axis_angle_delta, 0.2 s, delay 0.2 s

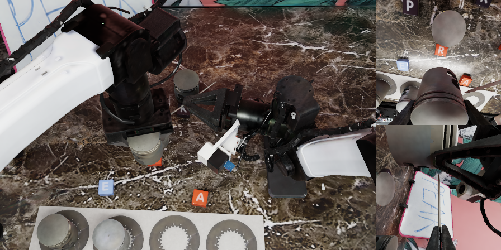R 351 10 155, 24 97 -1, -6 3 100, 2. L 280 91 159, -3 -2 -100, 20 -98 1, 57. Camera 5 0 713, 48 2 -88, 1 -100 -2

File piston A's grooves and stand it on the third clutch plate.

right position: -0.2 0.1 0.0; rotation: 0.02 0.01 1.00 0.5; gripper: 0.0
left position: 0.2 0.5 0.0; rotation: 0.78 -0.57 -0.27 1.9; gripper: 1.7
